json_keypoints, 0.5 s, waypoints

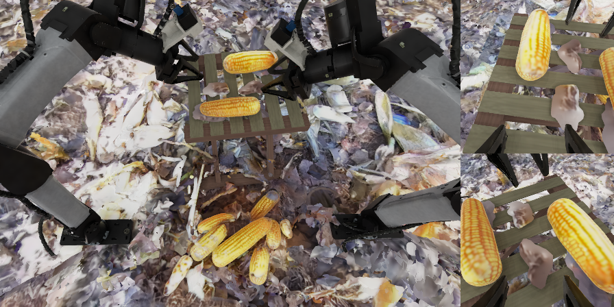R 283 -97 327, 26 78 -58, 95 -33 -1, 56. L 330 73 326, 16 -77 -62, -98 -22 2, 59. Camera -94 -5 745, 42 0 -91, -2 -100 -1
{"right": {"points": [251.6, -189.6, 395.9, 247.0, -84.2, 327.3, 318.9, -109.0, 326.5]}, "left": {"points": [310.5, 166.0, 399.4, 291.2, 64.9, 326.3, 368.0, 81.8, 324.9]}}

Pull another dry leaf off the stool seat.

{"right": {"points": [250.3, -187.9, 396.9, 245.1, -82.7, 327.7, 317.7, -107.9, 326.7]}, "left": {"points": [287.6, 161.8, 397.6, 258.8, 60.0, 328.5, 337.2, 69.3, 327.2]}}
